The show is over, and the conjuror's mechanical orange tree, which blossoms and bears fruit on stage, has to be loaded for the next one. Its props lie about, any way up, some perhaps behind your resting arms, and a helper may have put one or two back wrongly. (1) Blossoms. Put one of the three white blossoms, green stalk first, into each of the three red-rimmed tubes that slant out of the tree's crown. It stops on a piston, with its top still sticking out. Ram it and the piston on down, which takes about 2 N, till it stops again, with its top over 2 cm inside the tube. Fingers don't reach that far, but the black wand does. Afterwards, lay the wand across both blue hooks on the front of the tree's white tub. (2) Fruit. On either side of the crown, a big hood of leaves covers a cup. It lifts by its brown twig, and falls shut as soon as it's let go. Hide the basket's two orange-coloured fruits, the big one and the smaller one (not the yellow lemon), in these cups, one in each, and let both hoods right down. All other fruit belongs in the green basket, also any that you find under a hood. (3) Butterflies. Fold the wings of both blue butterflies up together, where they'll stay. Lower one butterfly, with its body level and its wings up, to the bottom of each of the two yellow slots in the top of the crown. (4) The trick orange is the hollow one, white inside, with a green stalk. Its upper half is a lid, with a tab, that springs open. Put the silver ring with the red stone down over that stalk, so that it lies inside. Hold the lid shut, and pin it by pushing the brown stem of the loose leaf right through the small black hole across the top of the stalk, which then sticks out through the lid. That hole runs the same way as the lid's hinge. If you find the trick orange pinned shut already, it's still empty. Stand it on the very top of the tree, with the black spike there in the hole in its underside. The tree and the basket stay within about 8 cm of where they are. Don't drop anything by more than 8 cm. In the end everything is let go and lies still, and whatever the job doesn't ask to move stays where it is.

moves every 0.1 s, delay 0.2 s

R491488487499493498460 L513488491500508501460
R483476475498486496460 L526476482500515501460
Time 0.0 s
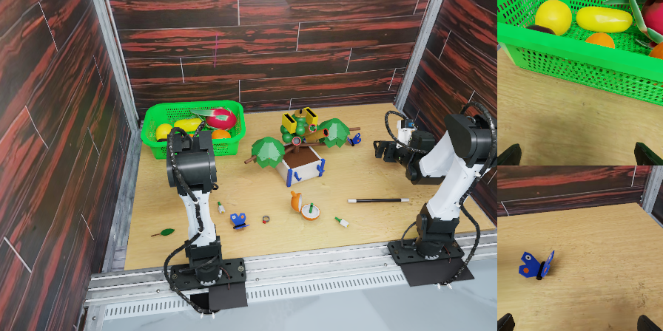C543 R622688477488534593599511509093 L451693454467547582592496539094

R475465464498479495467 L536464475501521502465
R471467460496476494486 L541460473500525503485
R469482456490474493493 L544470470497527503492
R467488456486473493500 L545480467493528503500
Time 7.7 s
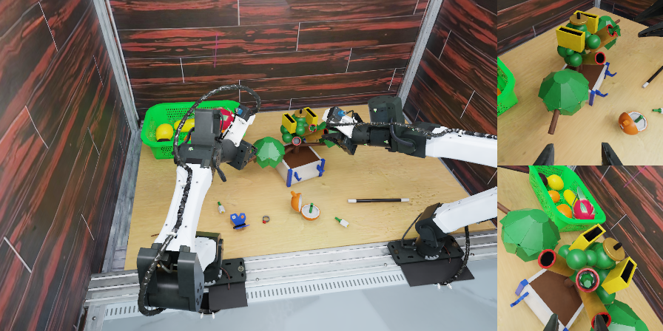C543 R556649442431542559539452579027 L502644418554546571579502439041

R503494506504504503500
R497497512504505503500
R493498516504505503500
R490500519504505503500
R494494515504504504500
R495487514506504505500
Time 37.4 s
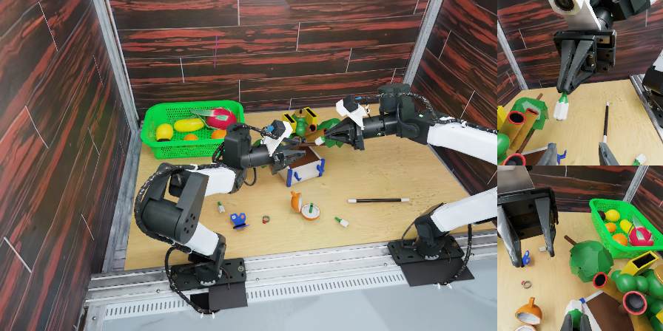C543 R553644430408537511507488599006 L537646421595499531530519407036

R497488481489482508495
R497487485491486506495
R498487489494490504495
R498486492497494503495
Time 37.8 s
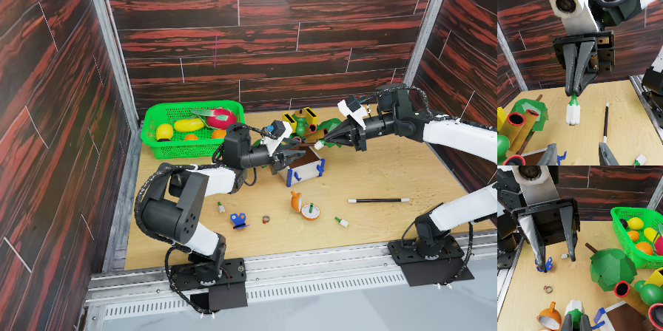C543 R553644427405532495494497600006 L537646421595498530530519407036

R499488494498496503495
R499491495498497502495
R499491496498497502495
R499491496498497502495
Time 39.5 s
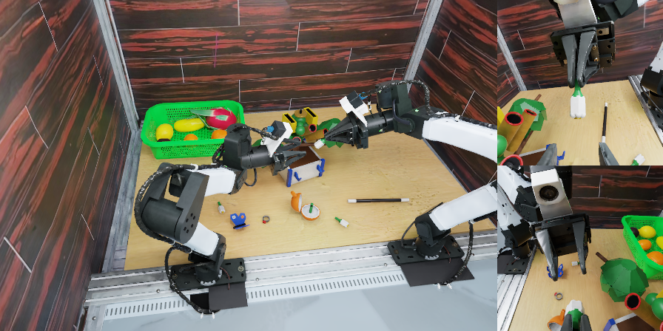C543 R552641425405529490489499599006 L539647419596499528528518406036

L510493513501495501500
L509495512501495501500
L512495511501496501500
L509492509503497501500
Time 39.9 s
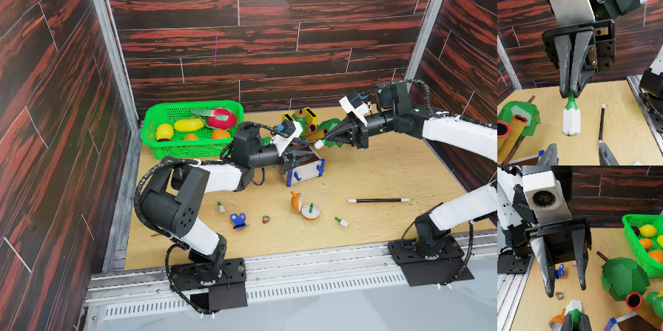C543 R552641425405530490489500599006 L543648421596501529529516406036

L507491509503497500500
L507492509503497500500
L509493508503498500500
L510491508503498500500
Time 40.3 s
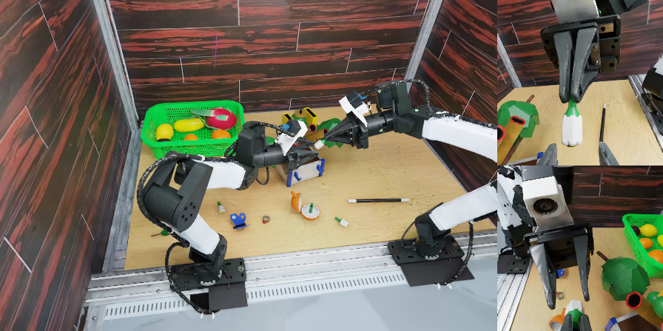C543 R552641425405530490489500599006 L546648422595503530529516406036

L508489508504498499500
L505487507505498499500
L502488507505497499500
L502487506505498499500
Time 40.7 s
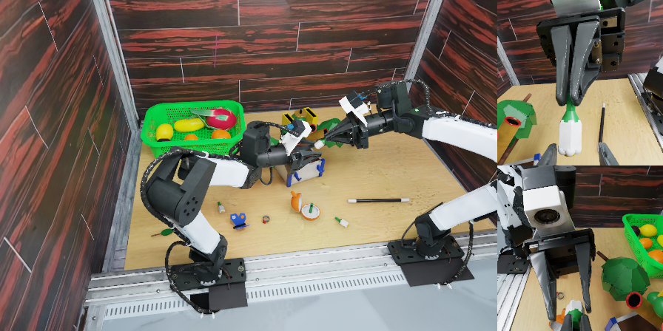C543 R552641425405530490489500599006 L548649423595504530529515405036

L502487505505498498500
L502486505505498498500
L502487505505498498500
L502487505505499499500
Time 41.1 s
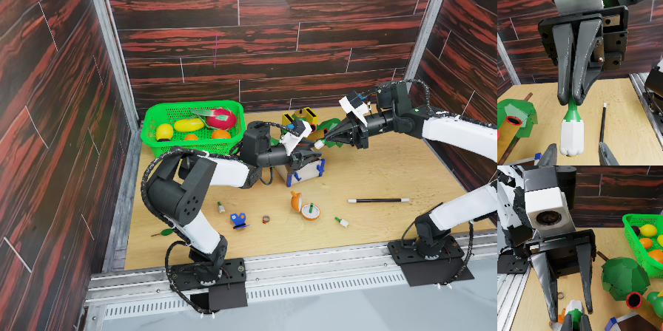C543 R552641425405530490489500599006 L548649423595504531530515406036

L502487505505499499500
L502487504505499499500
L502488504504499499500
L502488504504499499500
L502488504504499499500
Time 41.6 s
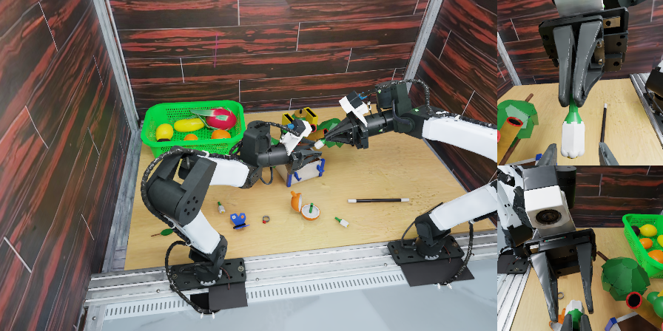C543 R552641425405530490489500599006 L548649423595504531530515406036

L502488504504499499500
L502488504504499499500
L501491504504499499500
L500496502
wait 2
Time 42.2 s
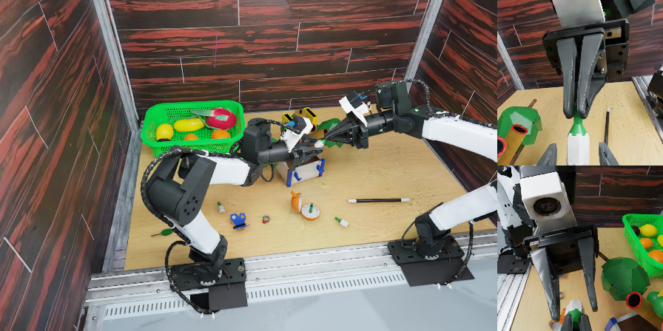C543 R552641425405530490489500599006 L549646424595502531530518406036

L500499501501499500472
L500499501501499500472
L500499501500499500486
L500499500500500500492
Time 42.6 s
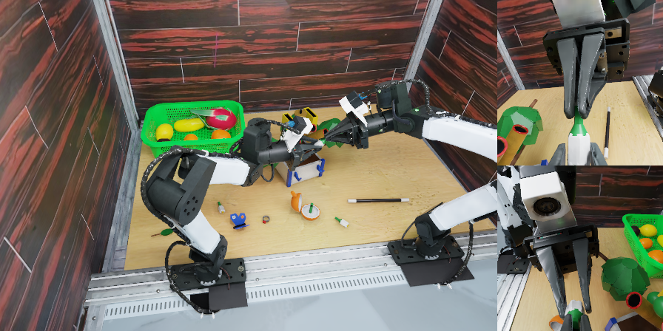C543 R552641425405530490489500599006 L549646424595502532531518407017

L500499501500499500492
L500499501500499500492
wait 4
R500500500500500501517
R500499500500500501517
R500500500500500500513
hold
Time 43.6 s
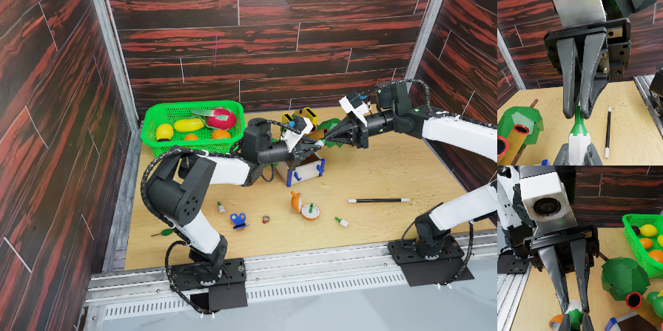C543 R552641425405529490489500599021 L549646424595502533532518407017

hold
hold
R512498501
R524495502 L500499498
R534492502
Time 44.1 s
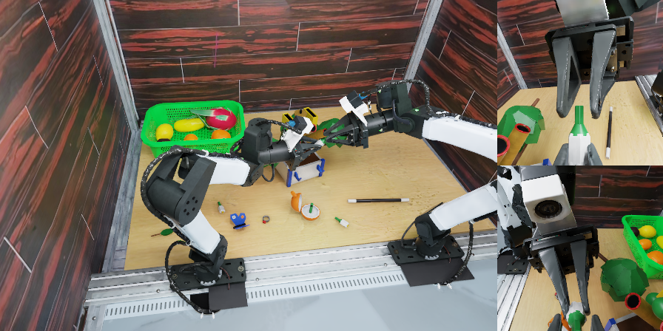C543 R553640425405529490490500599022 L549646424594502533532518407017

R537491496
R529506482497501496514
R521522472495507493514
R515535466493512489508 L500498501494497498490
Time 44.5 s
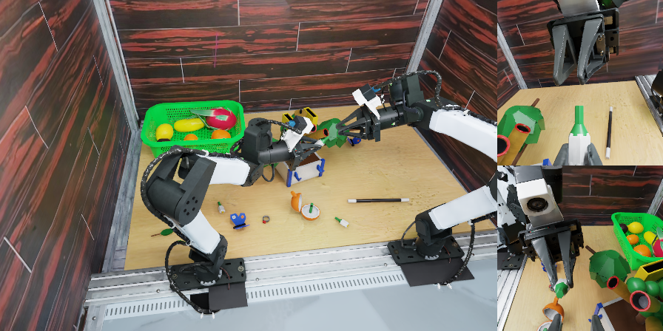C543 R563637430405530496495498600028 L549646424594502533532518407017

R514543470491517487500 L501497504487492497490
R513547479489521485500 L501497505481489496490
R514551485488524484500 L501497508478486495490
R514554487488525483500 L500499511476484495490
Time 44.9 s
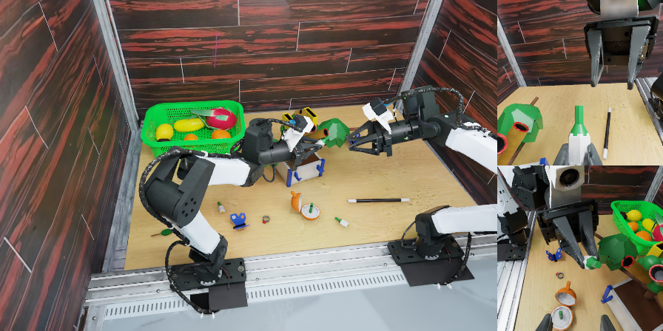C543 R568645418407537505505499600036 L550645424593503536535510407017

R515555489488526483500 L499501513476483496490
R514544497490522487500 L498502511481487497490
R515546500491522487500 L497502511482487497490
R515548499493523487500 L497502510482487497490
